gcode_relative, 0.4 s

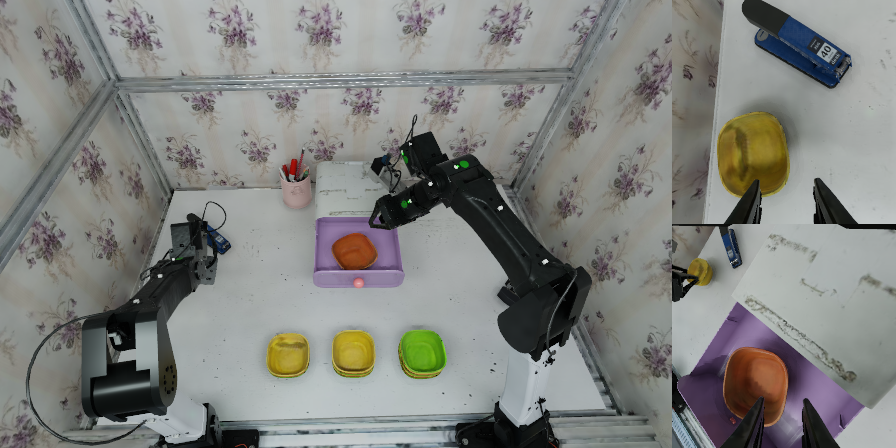R 392 -58 257, 26 52 -82, 56 -77 -31, 30. L 387 393 91, 54 30 -78, 6 -94 -33, 39. Camera -129 51 877, 64 -2 -77, -3 -100 0

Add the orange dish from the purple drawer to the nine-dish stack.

T1 G91 G1 X0.6 Y0.7 Z-0.5 A0.1 B0.2 C0.0 S29.7
T2 G91 G1 X0.3 Y0.3 Z-0.4 A0.2 B-0.1 C0.0 S40.4
